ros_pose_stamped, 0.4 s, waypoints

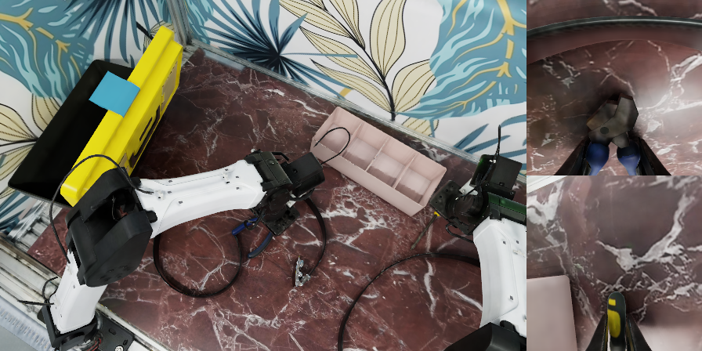R 593 -251 17, 43 4 -90, -25 -96 -16, 15. L 379 78 13, 7 -2 -100, -32 -95 0, 44. Camera 166 -20 748, 36 21 -91, 48 -88 -1
right_pose: {position: {x: 0.5934, y: -0.2507, z: 0.0166}, orientation: {x: -0.966, y: 0.139, z: -0.213, w: 0.051}}
right_gripper: {position: 0.0147}
left_pose: {position: {x: 0.3788, y: 0.0782, z: 0.0135}, orientation: {x: 0.986, y: -0.163, z: 0.037, w: 0.006}}
left_gripper: {position: 0.0441}

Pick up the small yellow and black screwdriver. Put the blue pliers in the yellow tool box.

right_pose: {position: {x: 0.5952, y: -0.2565, z: 0.0166}, orientation: {x: -0.966, y: 0.137, z: -0.212, w: 0.048}}
right_gripper: {position: 0.0000}
left_pose: {position: {x: 0.3788, y: 0.0772, z: 0.0107}, orientation: {x: 0.986, y: -0.165, z: 0.037, w: 0.005}}
left_gripper: {position: 0.0000}
